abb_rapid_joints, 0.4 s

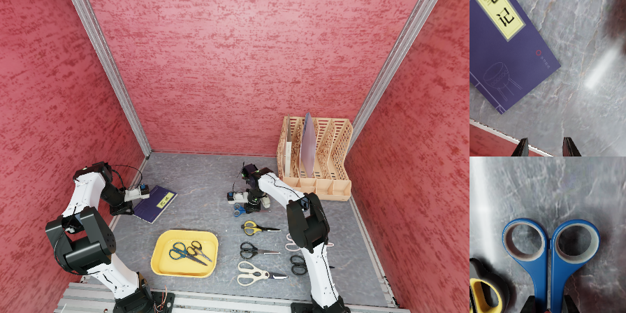R joints 30 130 105 -62 -12 -59, 370 -50 35, -6 20 -98, 100 0 -6, 20. L joints 30 99 84 -75 10 89, 285 435 129, 7 -15 -99, -86 -51 1, 29. Camera -86 -17 862, 69 5 -72, 7 -100 0
T_ROB_R: MoveAbsJ [30.0,129.7,105.0,-62.4,-12.1,-59.3], vmax, fine, tool0;
T_ROB_R: g_MoveTo 20.2;
T_ROB_L: MoveAbsJ [29.7,99.1,84.1,-75.4,9.8,89.3], vmax, fine, tool0;
T_ROB_L: g_MoveTo 29.2;

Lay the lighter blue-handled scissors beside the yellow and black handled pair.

T_ROB_R: MoveAbsJ [29.7,132.3,105.1,-62.8,-13.9,-60.6], vmax, fine, tool0;
T_ROB_R: g_MoveTo 0.0;
T_ROB_L: g_MoveTo 29.8;
